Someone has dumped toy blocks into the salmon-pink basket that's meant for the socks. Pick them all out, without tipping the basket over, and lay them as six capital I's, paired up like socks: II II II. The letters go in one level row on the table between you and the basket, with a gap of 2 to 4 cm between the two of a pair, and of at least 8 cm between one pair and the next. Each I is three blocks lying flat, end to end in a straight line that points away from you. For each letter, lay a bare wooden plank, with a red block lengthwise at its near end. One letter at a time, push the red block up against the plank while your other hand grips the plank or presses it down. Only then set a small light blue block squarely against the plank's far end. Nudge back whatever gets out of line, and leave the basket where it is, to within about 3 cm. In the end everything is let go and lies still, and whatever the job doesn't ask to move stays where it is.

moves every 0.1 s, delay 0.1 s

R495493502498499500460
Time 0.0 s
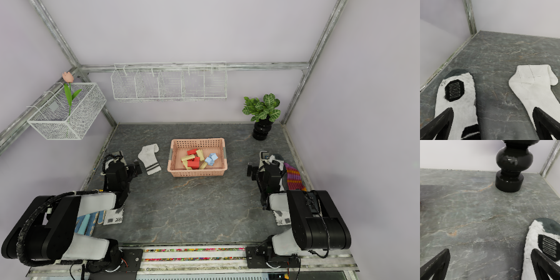C551 R558676362501540592600500499094 L395678357465538586594508535094

R489485505496497500460
R479479514494495501474
R470475522492492501495
R470485519490492501500
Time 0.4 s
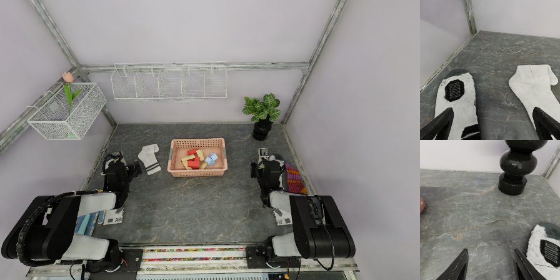C551 R555671365498542591600500502052 L395678357465538586594508535094

R468494514486493500500
R466499511484493500500
R464498512484492500500
R463498510483493500500
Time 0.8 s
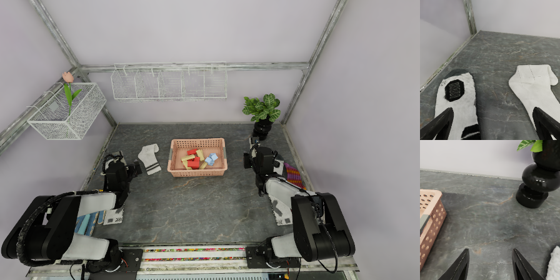C551 R544665372490549587599500512051 L395678357465538586594508535094

R462500506482493499500
R461500503482493499500
R460501499482493498500
R461502495482493497500
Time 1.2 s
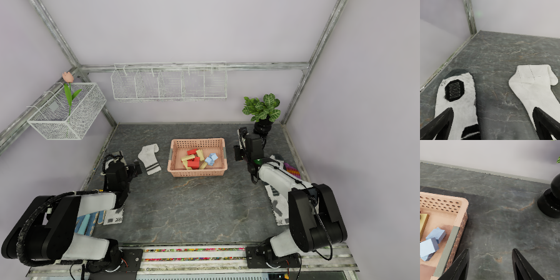C551 R531660377482559579598501521051 L395678357465538586594508535094

R462503493482493497500
R461504490483493496500
R461504488483493495500
R461504486483493495500
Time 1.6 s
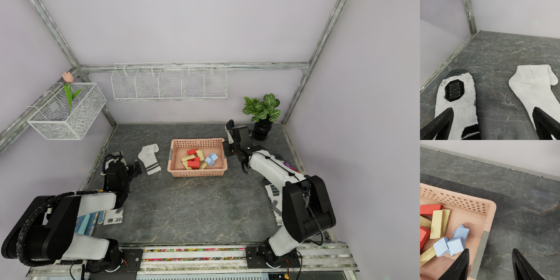C551 R519659378477568570596503529051 L395678357465538586594508535094

R461504483484493494500
R462505481484493494500
R467506480485494494500
R470507479486494493500
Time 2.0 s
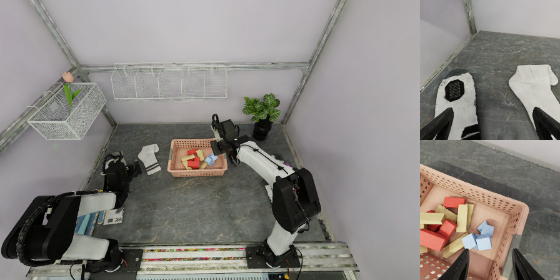C551 R503657374473578557592503540051 L395678357465538586594508535094

R474507479487495493500
R478506481488496494500
R486506485491498495500
R491506486492498495500
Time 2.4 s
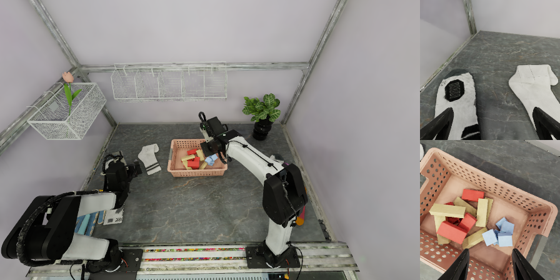C551 R493658370472584547589503546051 L395678357465538586594508535094

R492506487493499495500
R490504489494498496500
R490504489495498496500
R492504490495499496500
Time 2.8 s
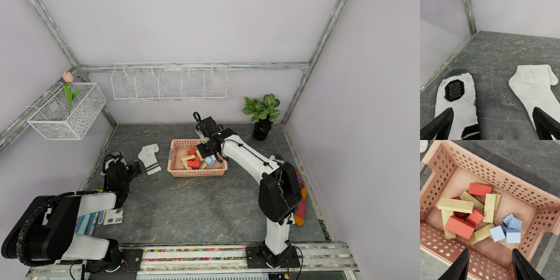C551 R490658367474587542587503549051 L395678357465538586594508535094

R495504492496500497500
R498506494496500497500
R502508494496501497500
R503510494496501497500
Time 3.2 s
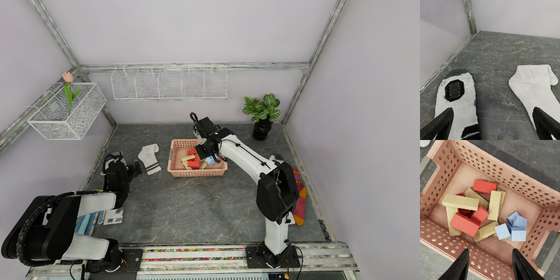C551 R488659365474588539587503550051 L395678357465538586594508535094

R502508494496501497500
R502508495497501498500
R502508495497501498500
R501507496497501498500
